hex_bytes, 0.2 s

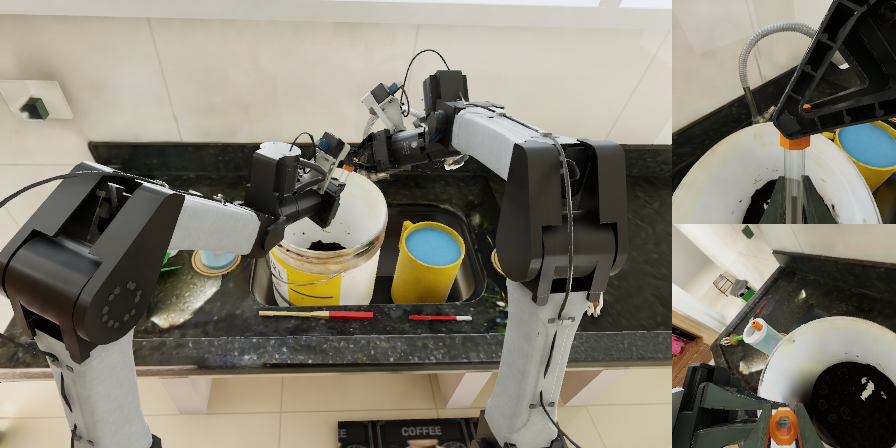R 46 445 598, -84 47 27, 51 53 67, 18. L 21 485 574, 59 32 75, 76 10 -64, 13. Camera 702, 3 71 70, 100 -4 0

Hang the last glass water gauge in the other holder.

7F3802802800800800DDA7F481C7FB7E97FA7FE90C
